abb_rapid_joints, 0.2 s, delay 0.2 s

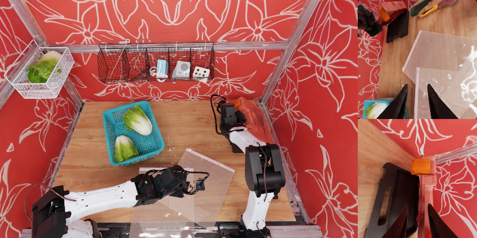R joints 7 111 75 -4 39 -36, 509 -352 141, 67 -56 -49, 5 -63 78, 38. L joints -67 89 61 -17 -13 38, 197 -72 146, 48 -54 -69, -83 -3 -56, 39. Camera -92 -48 913, 61 0 -79, -1 -100 -1
T_ROB_R: MoveAbsJ [6.9,111.3,75.3,-3.9,39.2,-36.3], vmax, fine, tool0;
T_ROB_R: g_MoveTo 38.1;
T_ROB_L: MoveAbsJ [-67.1,89.4,60.6,-16.7,-13.3,37.5], vmax, fine, tool0;
T_ROB_L: g_MoveTo 39.1;

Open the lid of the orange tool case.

T_ROB_R: MoveAbsJ [5.7,111.5,73.5,-1.2,40.3,-37.1], vmax, fine, tool0;
T_ROB_R: g_MoveTo 38.4;
T_ROB_L: g_MoveTo 39.6;
